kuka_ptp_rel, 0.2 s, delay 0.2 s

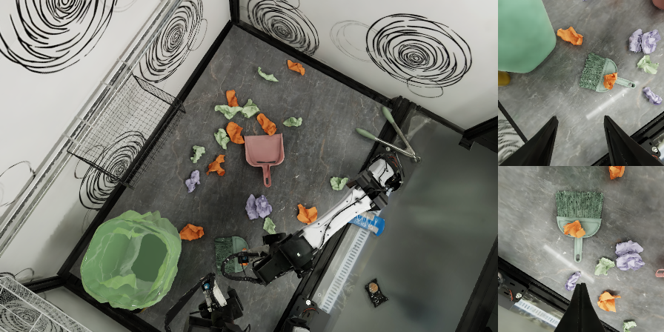R joints 68 130 126 -75 8 29, 202 136 145, 20 13 -97, 62 -78 2, 0. L joints 16 74 60 -60 21 49, 266 320 164, 33 -28 -90, -59 -81 4, 64. Camera 282 127 1224, 10 -17 -98, -86 -51 0

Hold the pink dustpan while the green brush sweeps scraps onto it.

R: PTP_REL {A1 1.41, A2 -4.97, A3 -12.32, A4 14.03, A5 3.87, A6 0.39}
R: GRIP(20.5)
L: GRIP(63.5)
